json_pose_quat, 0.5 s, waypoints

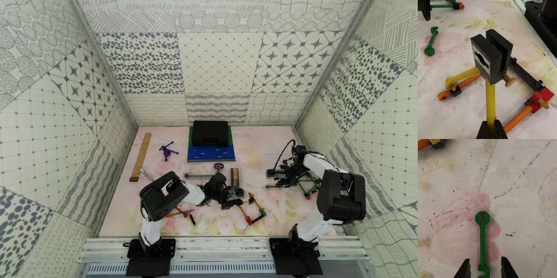R 284 -300 64, 2 35 -93, 100 2 3, 28. L 183 -97 48, -13 -87 -47, -99 14 1, 7. Camera -99 53 877, 64 0 -77, -1 -100 -1
{"right": {"position": [0.284, -0.300, 0.064], "rotation": [0.117, -0.688, -0.703, -0.138], "gripper": 0.028}, "left": {"position": [0.183, -0.097, 0.048], "rotation": [0.391, 0.564, -0.646, 0.334], "gripper": 0.007}}

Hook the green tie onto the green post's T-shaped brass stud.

{"right": {"position": [0.280, -0.298, 0.055], "rotation": [0.133, -0.694, -0.695, -0.135], "gripper": 0.029}, "left": {"position": [0.181, -0.092, 0.044], "rotation": [0.386, 0.576, -0.646, 0.319], "gripper": 0.000}}
